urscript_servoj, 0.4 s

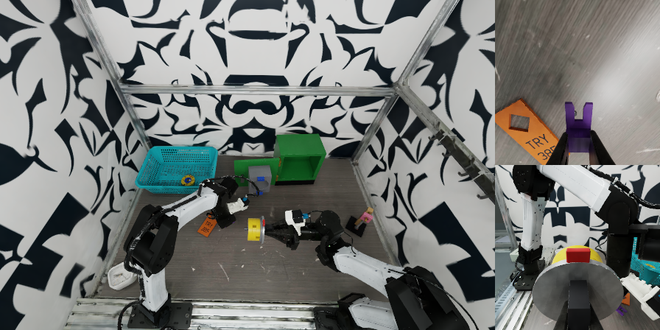R joints 24 77 25 54 -66 3, 211 -39 238, 0 100 1, 100 0 -2, 14. L joints -30 110 80 -55 4 28, 315 113 64, 3 -11 -99, -84 -54 4, 21. Camera -60 27 873, 65 0 -76, 2 -100 1
servoj([0.4273, 1.3459, 0.4429, 0.9472, -1.1477, 0.0515]) # right
rq_move(217) # right
servoj([-0.5305, 1.9236, 1.3876, -0.9528, 0.0780, 0.4807]) # left
rq_move(198) # left

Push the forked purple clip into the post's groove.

rq_move(255) # right
servoj([-0.3999, 1.4945, 0.9585, -0.5918, 0.5522, 0.6829]) # left
rq_move(229) # left
